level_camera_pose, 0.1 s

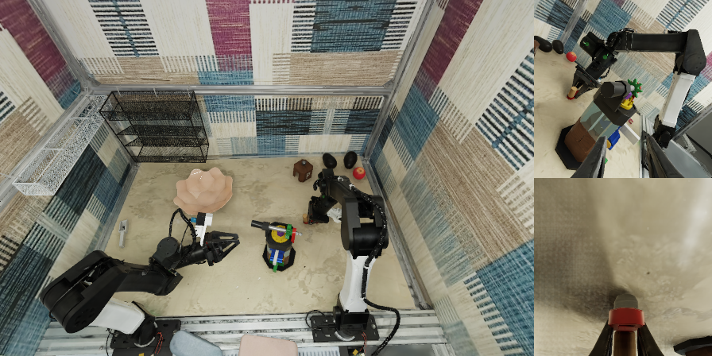R 164 873 510, -30 95 2, -8 -1 -100, 21. L -108 707 343, 95 -10 29, 18 -61 -78, 35. Camera 893, -1 77 64, 100 1 0
R541718377470595502492499400021 L473677336595490529518439422035

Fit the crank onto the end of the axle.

R542712378470595503492500400011 L473677336595491529518439422035
